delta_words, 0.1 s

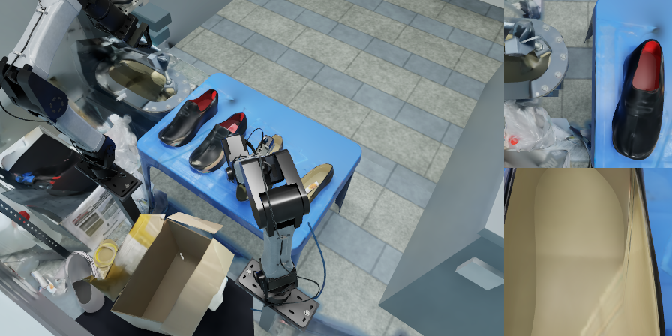R 44 924 581, 34 78 53, 85 -1 -53, 91. L -307 625 822, 29 87 40, 83 -2 -56, 92. Camera 943, 2 84 54, 100 -2 0

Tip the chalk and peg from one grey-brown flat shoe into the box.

R left 2 up 16 away 2 tipaway 1 open 1 L right 0
